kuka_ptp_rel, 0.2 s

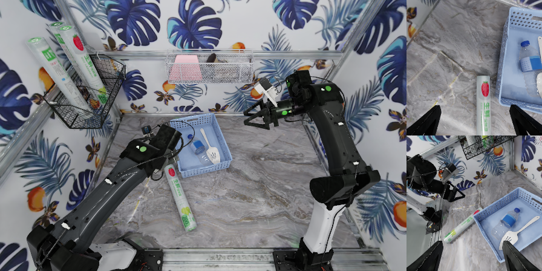R joints 9 116 139 -86 -64 -40, 382 -95 369, 5 92 -38, 92 -19 -35, 73. L joints -28 78 77 -64 -28 -47, 308 230 227, 54 25 -80, 43 -90 1, 86. Camera -56 61 808, 63 0 -78, 0 -100 0

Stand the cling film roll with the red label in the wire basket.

R: GRIP(74.0)
L: PTP_REL {A1 -2.13, A2 1.55, A3 -1.37, A4 -0.18, A5 2.47, A6 -2.83}
L: GRIP(92.4)
